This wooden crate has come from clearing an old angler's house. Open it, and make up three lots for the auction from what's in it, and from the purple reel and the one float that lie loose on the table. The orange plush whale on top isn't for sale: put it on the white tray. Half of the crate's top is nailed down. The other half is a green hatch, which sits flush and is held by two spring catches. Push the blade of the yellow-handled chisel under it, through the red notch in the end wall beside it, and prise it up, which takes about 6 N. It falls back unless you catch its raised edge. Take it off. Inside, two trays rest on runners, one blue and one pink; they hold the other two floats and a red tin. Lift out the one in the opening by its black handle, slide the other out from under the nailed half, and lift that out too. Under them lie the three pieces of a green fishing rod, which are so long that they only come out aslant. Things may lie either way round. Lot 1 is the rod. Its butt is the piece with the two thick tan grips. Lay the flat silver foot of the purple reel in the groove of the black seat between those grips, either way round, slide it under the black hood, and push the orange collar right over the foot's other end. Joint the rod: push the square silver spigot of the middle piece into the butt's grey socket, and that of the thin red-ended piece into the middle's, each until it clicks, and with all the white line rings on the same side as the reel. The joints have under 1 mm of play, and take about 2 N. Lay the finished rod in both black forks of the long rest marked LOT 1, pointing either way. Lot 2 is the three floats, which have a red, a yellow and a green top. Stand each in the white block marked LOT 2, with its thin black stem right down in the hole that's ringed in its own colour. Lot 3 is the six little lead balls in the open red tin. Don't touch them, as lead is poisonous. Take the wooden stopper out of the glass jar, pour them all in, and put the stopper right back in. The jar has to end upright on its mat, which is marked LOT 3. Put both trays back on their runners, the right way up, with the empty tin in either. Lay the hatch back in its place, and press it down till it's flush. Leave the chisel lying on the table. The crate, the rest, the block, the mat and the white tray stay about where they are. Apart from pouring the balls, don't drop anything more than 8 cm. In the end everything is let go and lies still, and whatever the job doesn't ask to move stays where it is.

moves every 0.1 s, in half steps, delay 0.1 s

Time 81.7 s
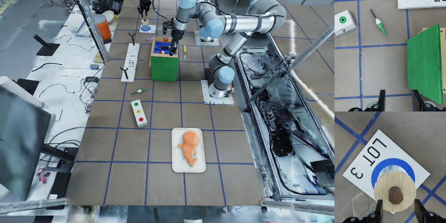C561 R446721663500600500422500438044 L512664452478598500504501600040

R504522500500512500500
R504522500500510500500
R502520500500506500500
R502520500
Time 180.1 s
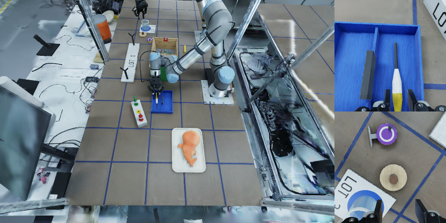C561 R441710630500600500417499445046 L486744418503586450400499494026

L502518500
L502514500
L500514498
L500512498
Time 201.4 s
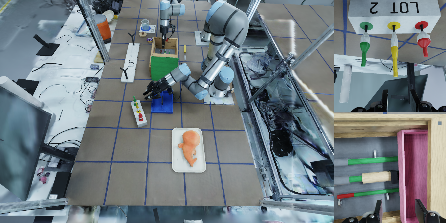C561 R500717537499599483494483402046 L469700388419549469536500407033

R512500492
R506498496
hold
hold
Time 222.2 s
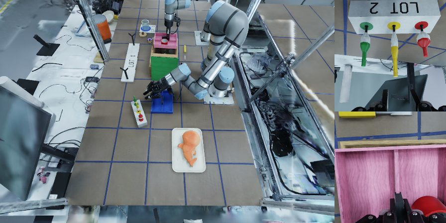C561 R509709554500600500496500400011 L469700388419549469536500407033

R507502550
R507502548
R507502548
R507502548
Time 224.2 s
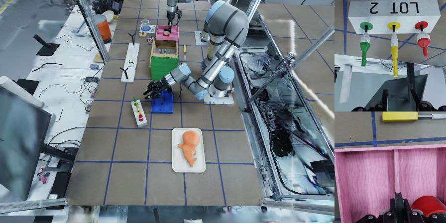C561 R513709583500600500496500400011 L469700388419549469536500407033

R509510548
R509512550
R507512550
R507512550
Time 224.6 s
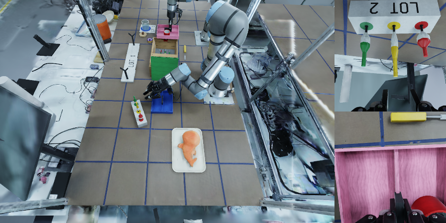C561 R514710588500600500496500400011 L469700388419549469536500407033

R507512550
R507510546
R507514544
R507520542
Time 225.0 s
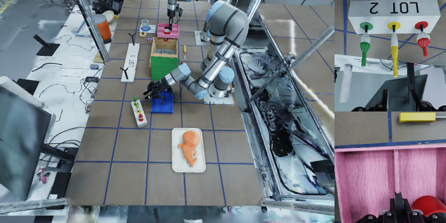C561 R515711594500600500496500400011 L469700388419549469536500407033

R507524542
R507528542
R507530542
R507530542
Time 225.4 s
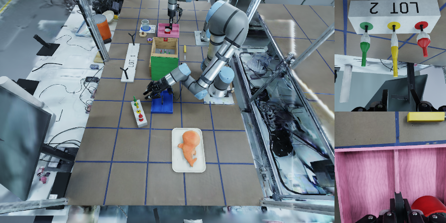C561 R516713599500600500496500400011 L469700388419549469536500407033

R507530542
R507528538
R507530536
R505534534
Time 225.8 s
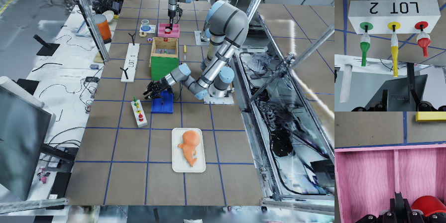C561 R516716604500600500496500400011 L469700388419549469536500407033

R505538532
R505540532
R505542532
R507542532
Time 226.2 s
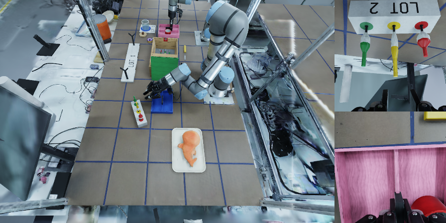C561 R517720608499600500496500400011 L469700388419549469536500407033

R507542532
R507540528
R505540526
R505542526
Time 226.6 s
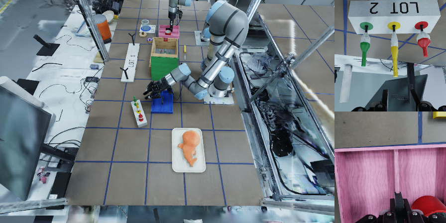C561 R517725611499600500496500400011 L469700388419549469536500407033

R505544526
R505544526
R505546526
R505544524
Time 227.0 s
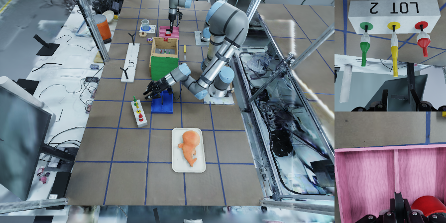C561 R518729614499600500496500400011 L469700388419549469536500407033

R505542522
R504540518
R504538514
R504536510
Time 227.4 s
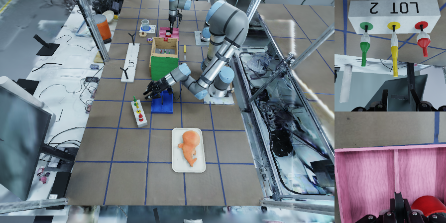C561 R518734617499600500496500400011 L469700388419549469536500407033

R504534506
R502532504
R502530504
R502526504
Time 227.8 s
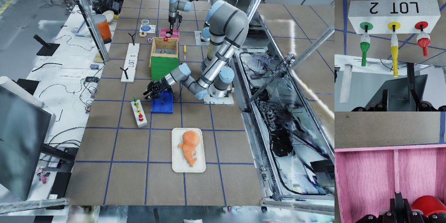C561 R518738618499600500496500400011 L469700388419549469536500407033

R502524504
R502522504
R502520502
R502518502
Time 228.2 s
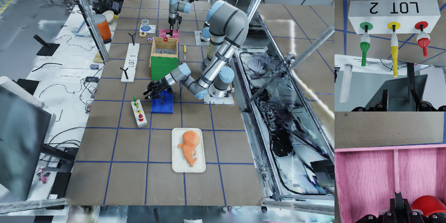C561 R518740618499600500496500400011 L469700388419549469536500407033

R502516502
R502516502
R502514502
R502514500
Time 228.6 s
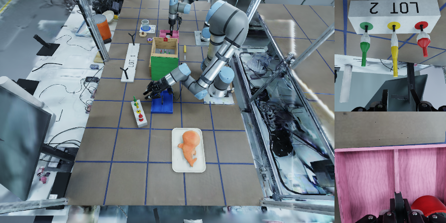C561 R518742618499600500496500400011 L469700388419549469536500407033

R502514500
R502512500
R502512500
R502512500
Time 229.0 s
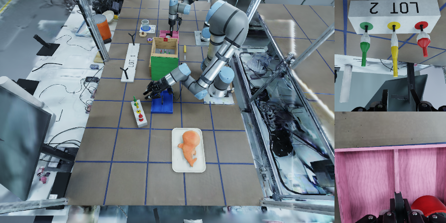C561 R518743618499600500496500400011 L469700388419549469536500407033

R502512500
R502512500
R502512500
R502512500
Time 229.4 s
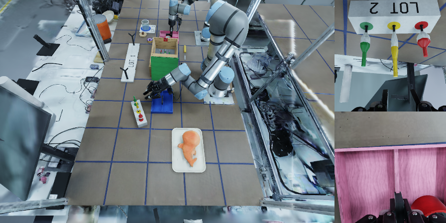C561 R518744618499600500496500400011 L469700388419549469536500407033

R502512500
R502510500
R502508500
R502506500
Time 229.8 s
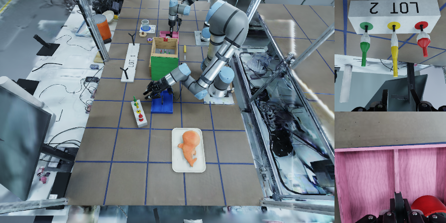C561 R518745618499600500496500400011 L469700388419549469536500407033

R502506500
R502504500
hold
hold
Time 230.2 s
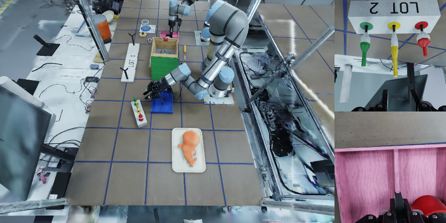C561 R519746618500600500496500400011 L469700388419549469536500407033

hold
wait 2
R500500500500500500514
R500500500500500500513
R500500500500500500513
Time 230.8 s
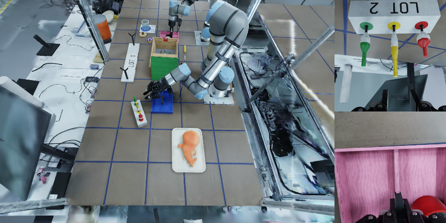C561 R519746618500600500495500400011 L469700388419549469536500407033

R500500500500500500513
R500500500500500500509
hold
hold
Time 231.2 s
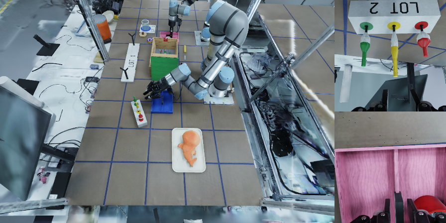C561 R519746618500600500495500400024 L469700388419549469536500407033

hold
hold
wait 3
R500462500
R500426500
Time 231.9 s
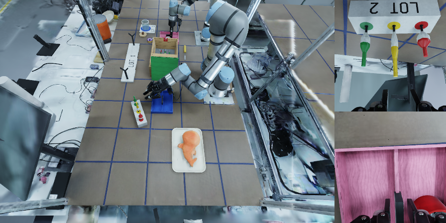C561 R519746618500600500495500400024 L469700388419549469536500407033

R498380500
R498348500
R498336500
R498334500
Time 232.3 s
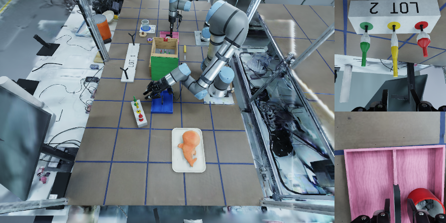C561 R519734618500600500495500400024 L469700388419549469536500407033

R500374500
R500414500
R500450500
R500474500
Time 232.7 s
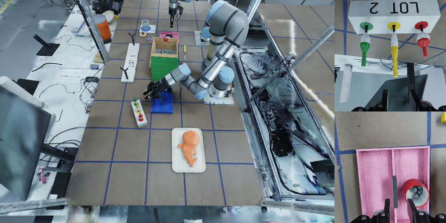C561 R519718618500600500495500400024 L469700388419549469536500407033

R500486500
R498494500
R498498500
hold
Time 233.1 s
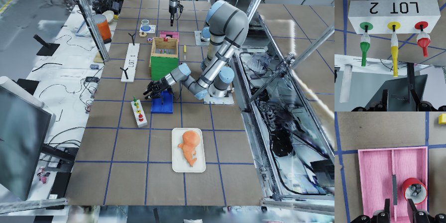C561 R519716618500600500495500400024 L469700388419549469536500407033

hold
R500504500
R500504500
R500504500
R502504500
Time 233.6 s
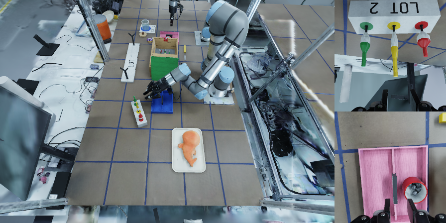C561 R518715618499600500495500400024 L469700388419549469536500407033

R502504500
hold
hold
hold
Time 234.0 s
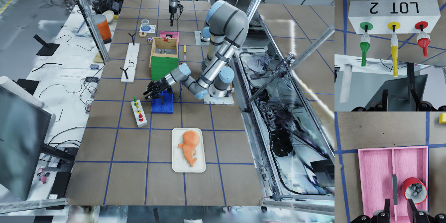C561 R518716618500600500495500400024 L469700388419549469536500407033

hold
R500500500498504500500
R500506496496512498500
R498514492490524498500
R496524484484538494500
R493534478478552493500
R493542474472568489500
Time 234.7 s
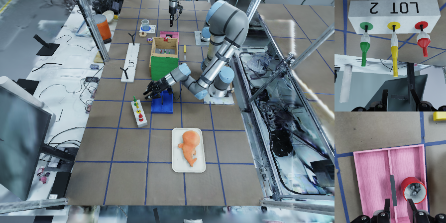C561 R518717617501600496487497401024 L469700388419549469536500407033

R491548468468580485500
R489550466463592481500
R485550462461600477500
R483550462459606473500
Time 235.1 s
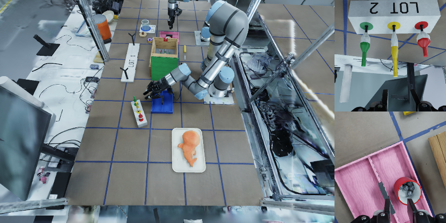C561 R517723614503598483456486411024 L469700388419549469536500407033

R481546462457608467500
R479542465457608465500
R477538467457606461500
R477532469459602461500
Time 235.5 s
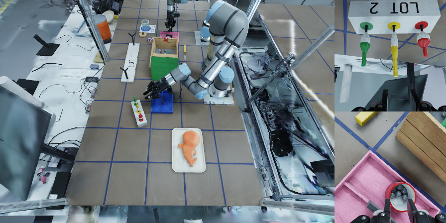C561 R515729609503593464420481443024 L469700388419549469536500407033

R477528473461594461500
R477522477465584461500
R480518483469572465500
R482514486475560471500
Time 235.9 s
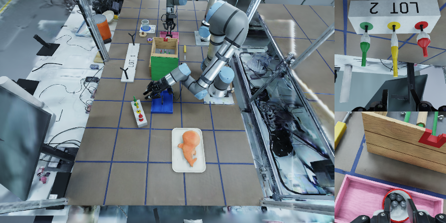C561 R512732606500586449402489482024 L469700388419549469536500407033

R488510490481544478500
R492506494488528486500
R494504496494516492500
R498502498496508496500
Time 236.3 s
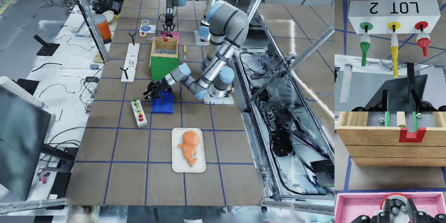C561 R511734605497581442400498503024 L469700388419549469536500407033

hold
hold
hold
hold
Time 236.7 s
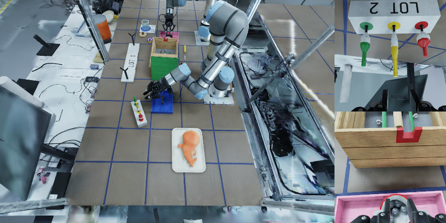C561 R510734604496581441400500505024 L469700388419549469536500407033

hold
R500512500500498500540
R500522498500498500540
R500532498500498500540
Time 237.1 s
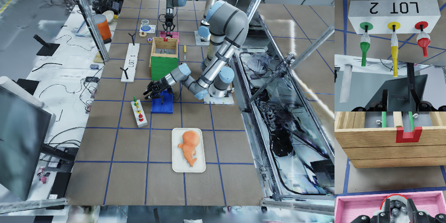C561 R510734604497581441400500505024 L469700388419549469536500407033

R500536496502500500540
R502538496502500500540
R502532496502500500527
R502530498500500500513
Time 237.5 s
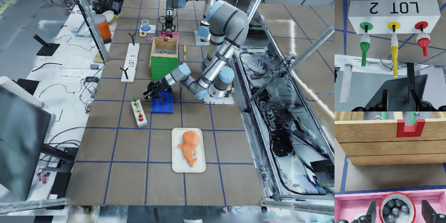C561 R510738604497581441400500505063 L469700388419549469536500407033

R502528498500500500512
R500526498500500500505
R500524498
R500520498
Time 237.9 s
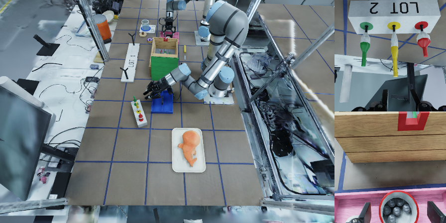C561 R511742604497581441400500506075 L469700388419549469536500407033

R500518498
R500516498
R500516498
R500514498
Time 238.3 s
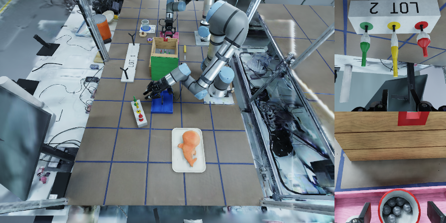C561 R511744604497581441400500506075 L469700388419549469536500407033

R500514500
R500512500
R500512500
R500510500
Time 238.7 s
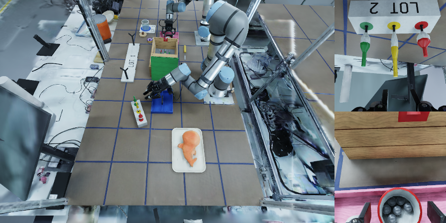C561 R511746604497581441400500506075 L469700388419549469536500407033

R500510500
R500508500
R500508500
R498506500
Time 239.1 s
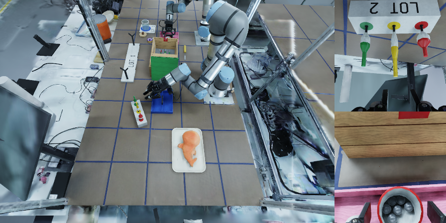C561 R511747604497581441400500506075 L469700388419549469536500407033

R498508500
R498508500
R500508500
R500508498
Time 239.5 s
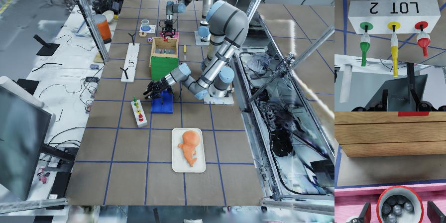C561 R511748604497581441400500506075 L469700388419549469536500407033

R500508498
R500508498
R500506500
R500504500
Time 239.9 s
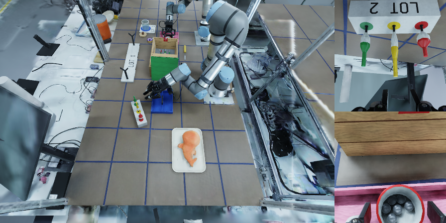C561 R511749604497581441400500506075 L469700388419549469536500407033

hold
hold
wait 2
R500500500500498500460
R500500500500498500460
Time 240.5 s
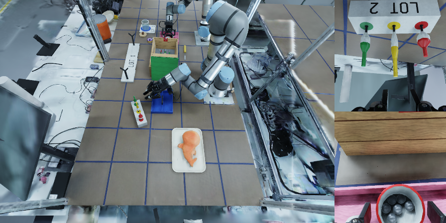C561 R511749604497581441400500506075 L469700388419549469536500407033

R500500500500498500460
hold
R498500500500500500460
R498500500500500500460
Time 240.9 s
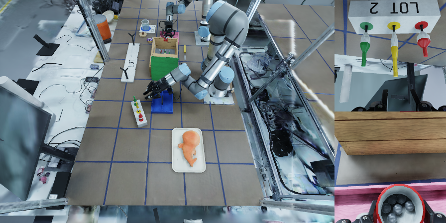C561 R511749604497581441400500505058 L469700388419549469536500407033

R498500500500500500460
R500500500500500500460
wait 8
R500466500
R500432500
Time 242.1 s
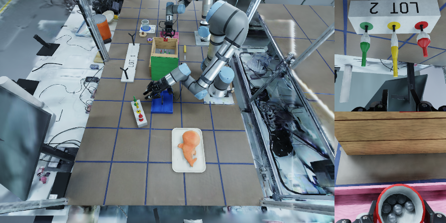C561 R511749604497581441400500505058 L469700388419549469536500407033

R498392500
R496360502
R498350502
R498348502
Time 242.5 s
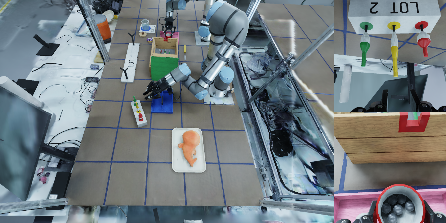C561 R511738604497581441400500505058 L469700388419549469536500407033

R500384500
R500422500
R500454500
R498476502
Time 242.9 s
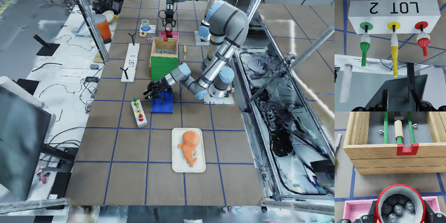C561 R511724604497581441400500505058 L469700388419549469536500407033

R498488502
R496494502
R498496502
hold
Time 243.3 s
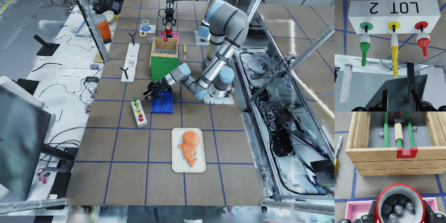C561 R511722604497581441400500505058 L469700388419549469536500407033

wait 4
R496502502502500502490
R486500512504494506490
R471496525508484510490
R451492543512472518490
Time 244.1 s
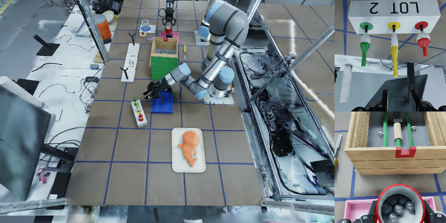C561 R510721604497581442400499504058 L469700388419549469536500407033

R428486560517460524490
R408482578523448529490
R388480593527438533490
R371478605531428537490
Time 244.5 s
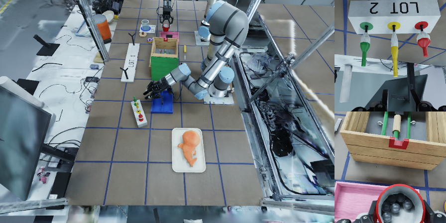C561 R502720611497585447401490489058 L469700388419549469536500407033

R357478616535420539490
R345476624537414539490
R335476628539408539490
R329478631541406537490
